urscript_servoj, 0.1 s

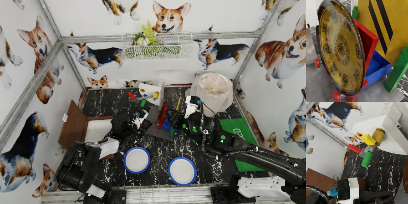R joints 57 67 60 -8 26 51, 271 -13 336, 83 50 -25, 22 -71 -67, 35. L joints -19 87 32 32 35 9, 336 86 145, 52 -80 -32, -82 -56 8, 19. Camera -128 69 894, 63 -1 -77, -3 -100 -1
servoj([1.0024, 1.1769, 1.0513, -0.1335, 0.4580, 0.8966]) # right
rq_move(159) # right
servoj([-0.3285, 1.5230, 0.5614, 0.5668, 0.6187, 0.1623]) # left
rq_move(204) # left

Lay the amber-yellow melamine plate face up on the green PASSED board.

servoj([1.0019, 1.1627, 1.0399, -0.1350, 0.4519, 0.8804]) # right
rq_move(157) # right
servoj([-0.3566, 1.5473, 0.5442, 0.6724, 0.5683, 0.1626]) # left
rq_move(205) # left
